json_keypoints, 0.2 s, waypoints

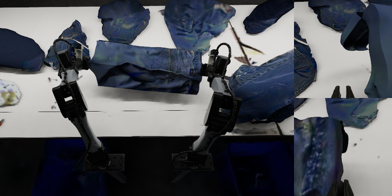R 499 -330 187, 85 9 -52, 0 -99 -17, 9. L 575 367 183, 87 -28 -41, -28 -96 7, 10. Camera -184 0 952, 52 0 -85, 0 -100 -1
{"right": {"points": [397.0, -341.6, 249.2, 498.7, -315.8, 189.1, 498.8, -344.9, 184.0]}, "left": {"points": [470.7, 400.6, 231.7, 570.8, 353.0, 183.5, 579.0, 381.4, 181.6]}}

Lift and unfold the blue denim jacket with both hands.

{"right": {"points": [390.1, -345.1, 243.1, 504.2, -324.0, 210.1, 505.1, -348.8, 206.9]}, "left": {"points": [464.8, 410.3, 222.3, 575.7, 367.1, 202.4, 582.3, 391.2, 202.7]}}
